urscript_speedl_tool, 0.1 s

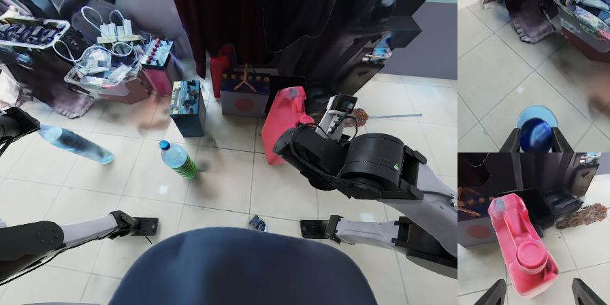R 227 357 213, 30 49 81, 94 -2 -34, 67. L -630 400 263, -44 70 56, 80 2 60, 31. Camera 725, -1 92 38, 100 1 0

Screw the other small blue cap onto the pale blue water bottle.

speedl(in_tool([0.000, 0.000, 0.000, 0.00, 0.00, 0.00]), a=5) # right
rq_move(71) # right
speedl(in_tool([-0.011, 0.000, -0.010, -0.46, 0.00, 0.51]), a=5) # left
rq_move(183) # left
